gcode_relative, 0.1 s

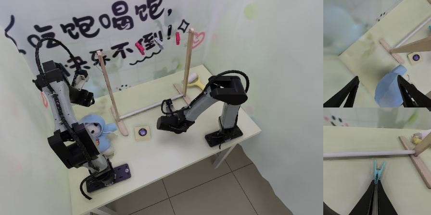R 225 -82 31, 84 -9 -53, -5 -100 8, 9. L 298 307 239, 36 -23 -90, -58 -82 -2, 79. Camera -295 157 878, 55 -20 -81, -35 -94 0

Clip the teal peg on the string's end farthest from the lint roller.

T1 G91 G1 X0.0 Y0.0 Z0.0 A0.0 B0.0 C0.0 S5.9
T2 G91 G1 X0.0 Y0.0 Z0.0 A0.0 B0.0 C0.0 S80.0
